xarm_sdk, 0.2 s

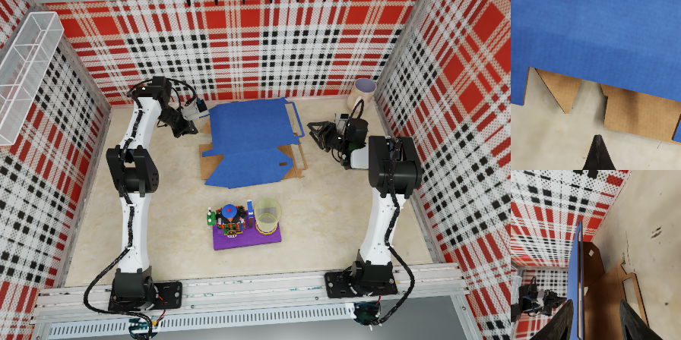R 530 -242 78, 73 64 -25, -5 -31 -95, 45. L 539 187 86, 14 -49 -86, -95 -32 3, 0. Camera -111 3 874, 51 -3 -86, -6 -100 0
right.set_servo_cartesian([530.4, -242.4, 78.4, -104.5, -11.5, -45.7])
right.set_gripper_position(408)
left.set_servo_cartesian([538.8, 187.0, 85.6, 178.3, -30.7, -70.4])
left.set_gripper_position(0)

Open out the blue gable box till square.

right.set_servo_cartesian([538.6, -243.6, 85.1, -102.6, -14.7, -46.7])
right.set_gripper_position(404)
left.set_servo_cartesian([538.7, 185.7, 90.6, 179.3, -30.4, -71.2])
